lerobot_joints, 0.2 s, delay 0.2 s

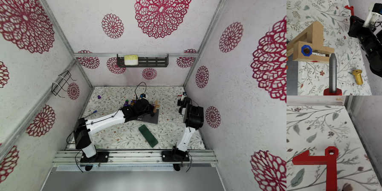R joints -20 118 56 36 -4 -10, 501 -472 69, 87 -24 -43, -21 -97 13, 14. L joints -59 101 88 -18 -9 -56, 290 -135 246, 54 -64 -55, -22 -74 64, 13. Camera -118 -61 887, 64 -1 -77, -1 -100 0
{"right_j1.pos": -19.8, "right_j2.pos": 117.7, "right_j3.pos": 55.6, "right_j4.pos": 36.1, "right_j5.pos": -3.5, "right_j6.pos": -9.6, "right_grip.pos": 16, "left_j1.pos": -58.6, "left_j2.pos": 100.7, "left_j3.pos": 87.6, "left_j4.pos": -18.5, "left_j5.pos": -8.5, "left_j6.pos": -55.8, "left_grip.pos": 15}

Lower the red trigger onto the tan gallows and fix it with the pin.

{"right_j1.pos": -18.7, "right_j2.pos": 107.7, "right_j3.pos": 45.5, "right_j4.pos": 48.2, "right_j5.pos": -9.1, "right_j6.pos": -20.9, "right_grip.pos": 0, "left_j1.pos": -59.2, "left_j2.pos": 99.0, "left_j3.pos": 86.6, "left_j4.pos": -18.2, "left_j5.pos": -11.2, "left_j6.pos": -55.1, "left_grip.pos": 0}
